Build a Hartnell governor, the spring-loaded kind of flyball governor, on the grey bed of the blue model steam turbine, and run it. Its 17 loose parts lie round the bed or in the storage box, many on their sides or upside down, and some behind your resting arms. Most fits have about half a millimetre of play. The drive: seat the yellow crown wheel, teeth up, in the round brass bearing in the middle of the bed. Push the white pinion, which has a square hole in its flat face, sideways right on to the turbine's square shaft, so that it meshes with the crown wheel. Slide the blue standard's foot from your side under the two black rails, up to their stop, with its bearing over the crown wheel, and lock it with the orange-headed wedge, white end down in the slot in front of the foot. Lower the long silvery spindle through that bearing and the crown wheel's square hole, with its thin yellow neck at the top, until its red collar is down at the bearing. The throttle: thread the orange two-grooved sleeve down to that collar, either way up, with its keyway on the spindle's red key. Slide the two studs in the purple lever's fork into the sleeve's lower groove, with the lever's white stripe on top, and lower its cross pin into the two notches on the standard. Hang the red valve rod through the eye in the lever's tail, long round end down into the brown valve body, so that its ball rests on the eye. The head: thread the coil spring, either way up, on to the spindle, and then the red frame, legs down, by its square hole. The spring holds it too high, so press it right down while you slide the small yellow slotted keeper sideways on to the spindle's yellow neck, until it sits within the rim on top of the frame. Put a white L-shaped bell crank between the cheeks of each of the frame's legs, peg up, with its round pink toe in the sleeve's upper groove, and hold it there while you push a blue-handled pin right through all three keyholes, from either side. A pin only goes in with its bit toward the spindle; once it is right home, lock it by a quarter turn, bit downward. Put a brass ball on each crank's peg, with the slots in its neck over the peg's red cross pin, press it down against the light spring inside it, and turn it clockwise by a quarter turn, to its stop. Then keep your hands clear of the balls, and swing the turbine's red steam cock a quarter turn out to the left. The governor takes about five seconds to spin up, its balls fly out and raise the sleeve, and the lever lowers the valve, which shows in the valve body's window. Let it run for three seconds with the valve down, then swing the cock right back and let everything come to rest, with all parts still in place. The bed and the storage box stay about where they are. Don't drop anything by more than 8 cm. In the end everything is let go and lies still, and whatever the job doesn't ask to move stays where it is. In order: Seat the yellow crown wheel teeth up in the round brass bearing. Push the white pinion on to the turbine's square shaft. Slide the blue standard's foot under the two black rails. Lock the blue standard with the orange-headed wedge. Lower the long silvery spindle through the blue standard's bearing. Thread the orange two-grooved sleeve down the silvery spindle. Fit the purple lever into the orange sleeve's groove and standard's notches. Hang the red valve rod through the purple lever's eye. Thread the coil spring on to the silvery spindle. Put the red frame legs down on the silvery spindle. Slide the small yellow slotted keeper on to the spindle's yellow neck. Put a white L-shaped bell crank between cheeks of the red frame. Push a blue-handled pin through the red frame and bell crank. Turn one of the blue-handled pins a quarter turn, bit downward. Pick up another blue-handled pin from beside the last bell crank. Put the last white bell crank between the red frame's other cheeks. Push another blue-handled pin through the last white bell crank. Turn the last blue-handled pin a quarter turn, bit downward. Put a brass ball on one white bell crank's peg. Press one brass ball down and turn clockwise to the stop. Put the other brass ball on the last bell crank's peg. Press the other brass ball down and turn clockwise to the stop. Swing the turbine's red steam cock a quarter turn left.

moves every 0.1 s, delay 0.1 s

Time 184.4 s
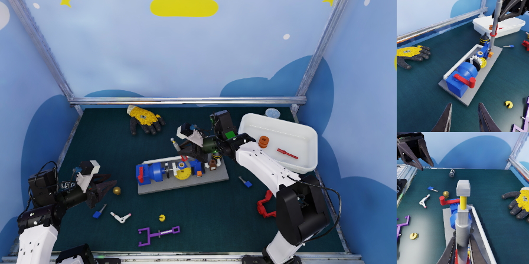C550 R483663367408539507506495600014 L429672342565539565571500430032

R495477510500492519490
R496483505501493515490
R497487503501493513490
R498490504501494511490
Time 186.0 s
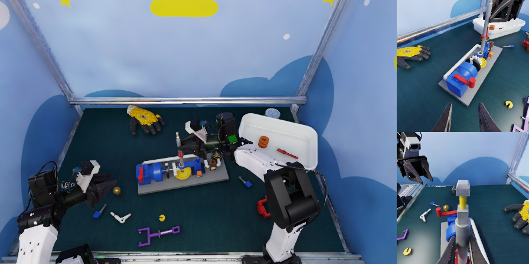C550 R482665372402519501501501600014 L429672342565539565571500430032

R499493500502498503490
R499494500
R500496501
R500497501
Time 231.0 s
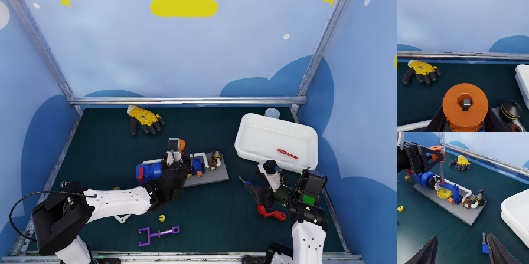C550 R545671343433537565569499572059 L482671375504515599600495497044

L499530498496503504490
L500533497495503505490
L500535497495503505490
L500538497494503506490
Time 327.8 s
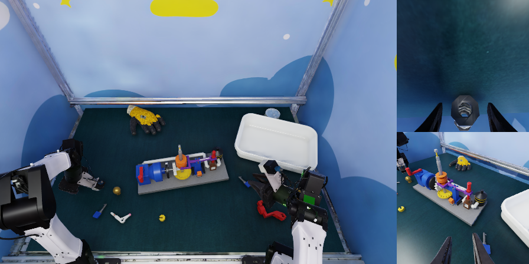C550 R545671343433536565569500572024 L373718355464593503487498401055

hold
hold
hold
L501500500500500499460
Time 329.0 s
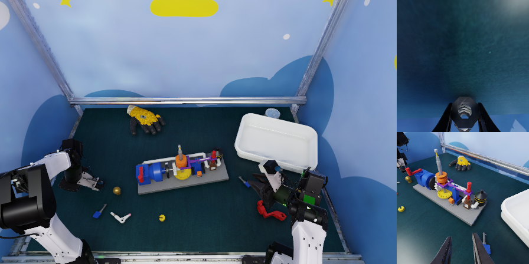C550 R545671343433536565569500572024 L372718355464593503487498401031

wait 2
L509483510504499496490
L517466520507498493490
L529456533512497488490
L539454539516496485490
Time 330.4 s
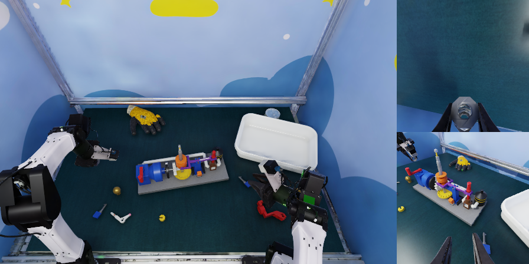C550 R545671343433537565569500572024 L397699376496597523498523403031

L543469522510497482490
L544469521509498481490
L546470520508498480490
L545472519507499480490
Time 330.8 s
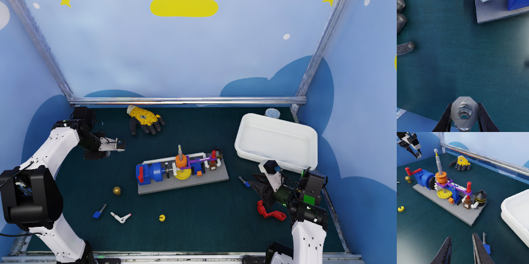C550 R545671343433537565569500572024 L408691381510595529503529404031

L546472516506499480490
L547471515506499479490
L547470514505500480490
L548468513505500479490
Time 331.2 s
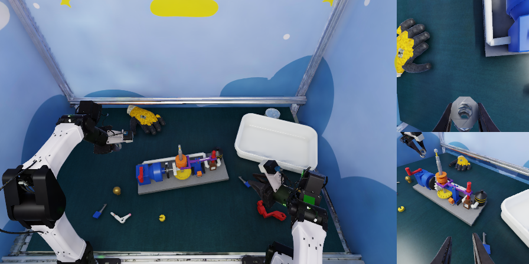C550 R545671343433537565569500572024 L421685385526591533509531406031

L548467511504501479490
L548467509503501479490
L553462507502502477490
L559458504501503474490
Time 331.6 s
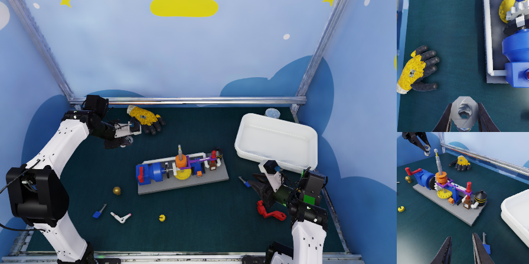C550 R545671343433537565569500572024 L433678388541585534514530406031

L563454500499505472490
L565452496498506471490
L563450492496507471490
L562451488495508472490
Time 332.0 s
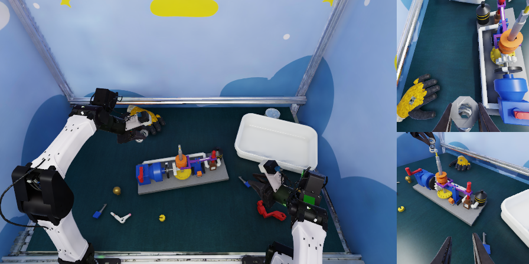C550 R545671343433537565569500572024 L451668388561574529517524404031

L559450484494509472490
L557450481493510473490
L554450478492511474490
L552450477492512474490
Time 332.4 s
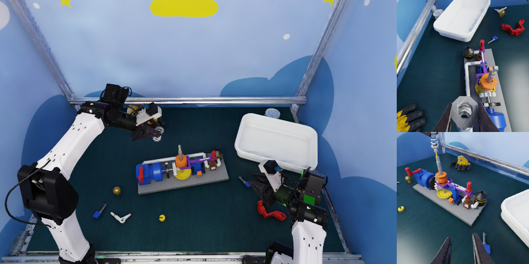C550 R545671343433537565569500572024 L467657383578560518514511402031

L542459478494511478490
L533468481495510482490
L523475487498508486490
L518480490499506488490
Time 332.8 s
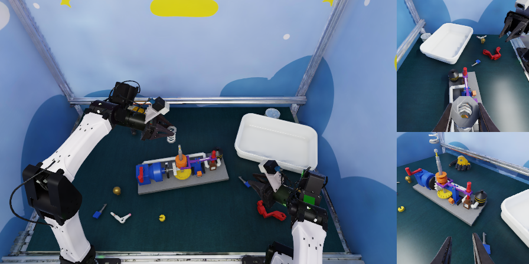C550 R545671343433537565569500572024 L479650376588547505506499400031

L516483491500506489490
L515486491501506490490
L511489492502505492490
L508492495503504494490
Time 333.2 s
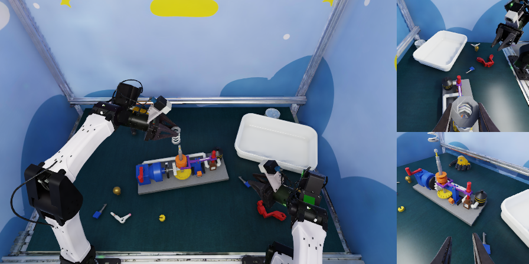C550 R545671343433537565569500572024 L482648374591541500502495400031

L506494496504503495490
L505495497505502495490
L505496497505502495490
L505492496506502495490
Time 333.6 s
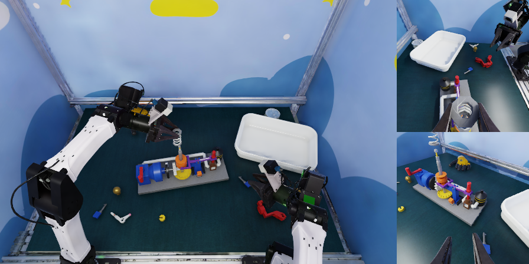C550 R545671343433537565569500572024 L483651374592540499502492400031

L505486496507503495490
L505485496507503495490
L504485495507503495490
L504487495507503495490
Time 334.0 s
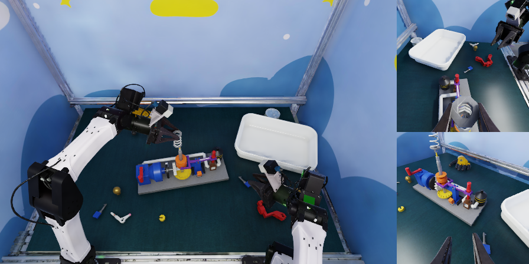C550 R545671343433537565569500572024 L483653374592540499502492400031

L504488495507503495490
L504487495507503495490
L504487495507502496490
L504487495506502496490
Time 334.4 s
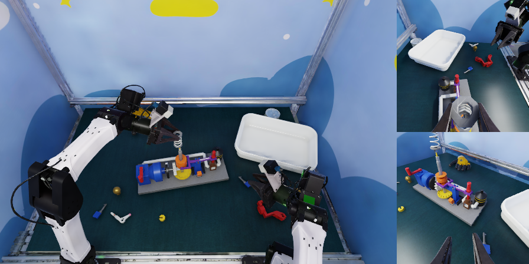C550 R545671343433537565569500572024 L483653374592539498501492400031

L503487495506502496490
L503486495506502496490
L503486495506502497490
L503486495506502497490
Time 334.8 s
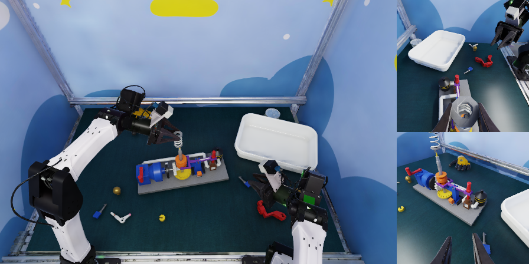C550 R545671343433537565569500572024 L484653374592539498501493400031

L503486495506502497490
L503486495506501497490
L502488496505501497490
L501491498503501498490
L500494500
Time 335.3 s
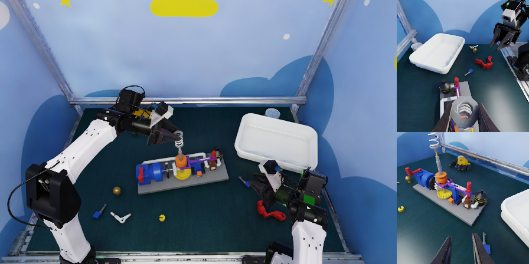C550 R545671343433537565569500572024 L484651373593537499500497400031

L500498501
L500498501
L500498501
L500498501
hold
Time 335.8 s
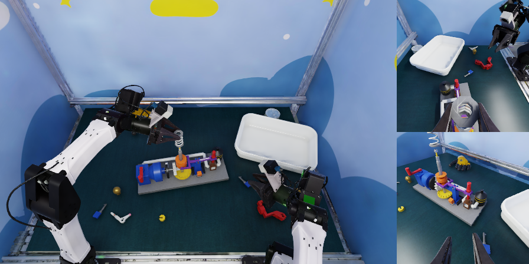C550 R545671343433537565569500572024 L484650373593537498499497400031

hold
hold
L499502501
L500503500
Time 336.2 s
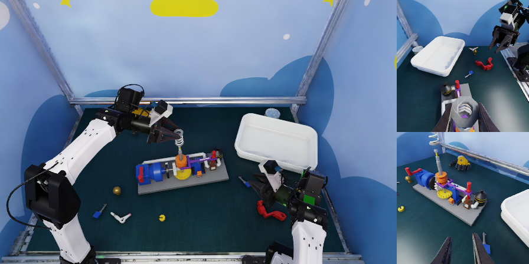C550 R545671343433537565569500572024 L484649373593536499499498400031

L500503500
L500503500
L499503501
L500503501
L500503501
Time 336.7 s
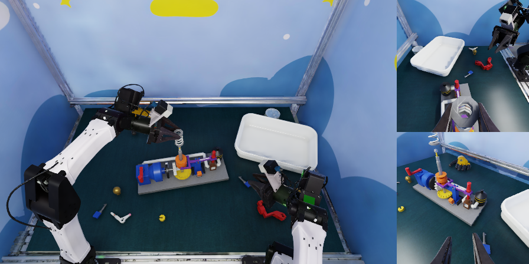C550 R545671343433537565569500572024 L484649373593536498499498400031

L500502500
L500502501
L500504501501499499490
L501506502
L501509502
L500508501
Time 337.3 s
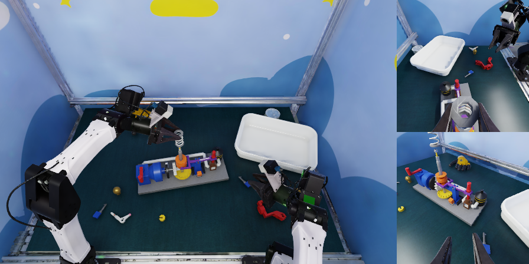C550 R545671343433537565569500572024 L485651373593536499499498400031

L499505501
L499505500
L500505500
L500507499
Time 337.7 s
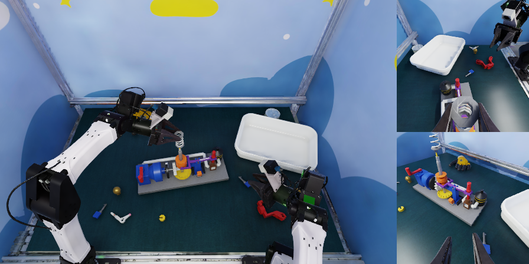C550 R545671343433537565569500572024 L485653374593536499500498400031

L500507499
L499508499
L499508499
L499509500
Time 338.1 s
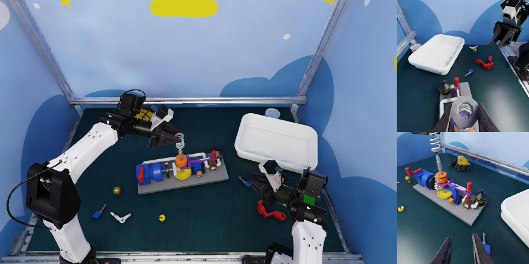C550 R545671343433537565569500572024 L485655373594535498499497400031

L499507500
L499505501502498500490
L499505501502498500490
L499504501502498500490
